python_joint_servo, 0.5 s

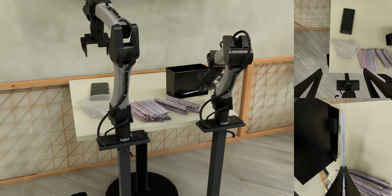R joints -16 59 27 -22 -16 68, 264 -257 86, 62 11 -78, -76 -16 -63, 5. L joints 13 77 99 -84 6 11, 275 275 317, 46 0 -89, 0 -100 1, 93. Camera -1004 455 613, 88 -29 -37, -31 -95 0
right.servo_j([-0.274, 1.026, 0.466, -0.382, -0.277, 1.182])
right.gripper.move(0.005)
left.servo_j([0.221, 1.348, 1.720, -1.472, 0.103, 0.194])
left.gripper.move(0.093)

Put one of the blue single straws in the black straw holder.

right.servo_j([-0.232, 1.279, 0.513, -0.046, -0.210, 1.365])
right.gripper.move(0.000)
